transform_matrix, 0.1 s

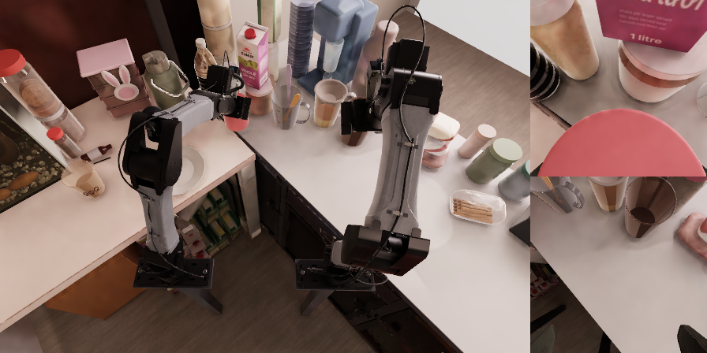R 271 -263 307, 48 -1 -88, 1 -100 2, 92. L 517 74 107, 66 -18 -73, -26 -96 0, 85. Camera -190 -46 849, 51 2 -86, 1 -100 -1
right matrix: 0.875 0.011 0.483 0.271 0.018 -1.000 -0.010 -0.263 0.483 0.017 -0.875 0.307; gripper: 0.092
left matrix: 0.706 -0.264 0.657 0.517 -0.194 -0.964 -0.180 0.074 0.682 -0.001 -0.732 0.107; gripper: 0.085

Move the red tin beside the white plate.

left matrix: 0.700 -0.129 0.702 0.506 -0.093 -0.992 -0.089 0.150 0.708 -0.003 -0.706 0.130; gripper: 0.044
